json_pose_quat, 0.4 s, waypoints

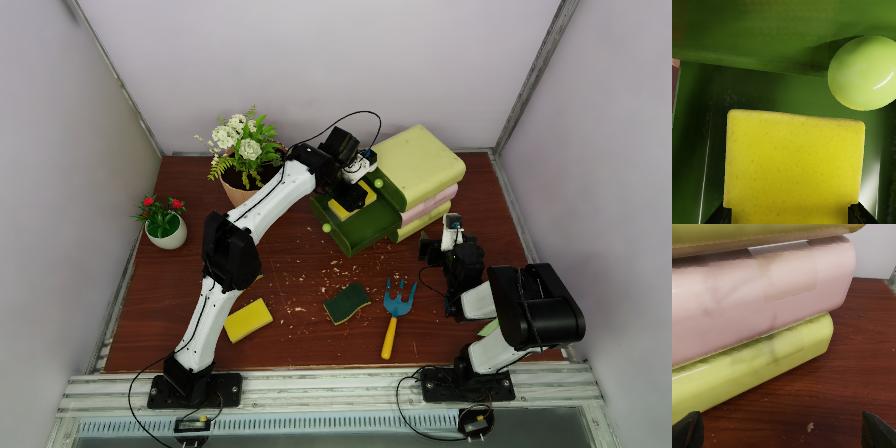R 356 -296 93, 94 0 -34, 1 -100 4, 89. L 432 -64 160, 27 -40 -88, -78 -62 5, 53. Camera -157 -12 920, 56 -1 -83, -2 -100 -1
{"right": {"position": [0.356, -0.296, 0.093], "rotation": [0.013, 0.817, 0.016, 0.576], "gripper": 0.089}, "left": {"position": [0.432, -0.064, 0.160], "rotation": [0.128, 0.874, -0.416, 0.214], "gripper": 0.053}}

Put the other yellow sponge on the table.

{"left": {"position": [0.415, -0.059, 0.192], "rotation": [0.117, 0.865, -0.439, 0.213], "gripper": 0.043}}
